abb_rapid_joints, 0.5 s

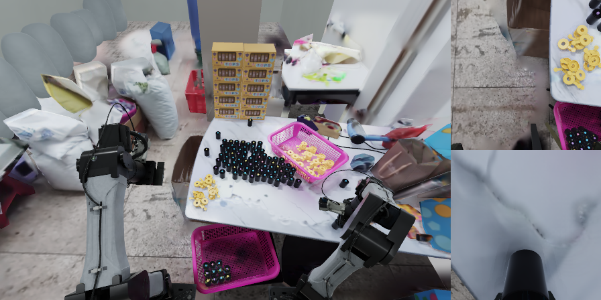R joints -40 108 73 -56 -2 -102, 258 -435 41, 1 4 -100, 89 -46 -1, 27. L joints 14 76 99 -83 7 12, 276 276 318, 50 1 -87, 0 -100 0, 92. Camera -96 19 846, 68 2 -74, 3 -100 0
T_ROB_R: MoveAbsJ [-39.6,107.6,72.5,-56.1,-1.8,-101.8], vmax, fine, tool0;
T_ROB_R: g_MoveTo 27.3;
T_ROB_L: MoveAbsJ [13.9,76.3,98.8,-83.2,6.7,12.0], vmax, fine, tool0;
T_ROB_L: g_MoveTo 92.2;

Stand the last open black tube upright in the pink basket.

T_ROB_R: MoveAbsJ [-35.9,98.4,69.8,-62.6,-1.9,-105.4], vmax, fine, tool0;
T_ROB_R: g_MoveTo 16.5;
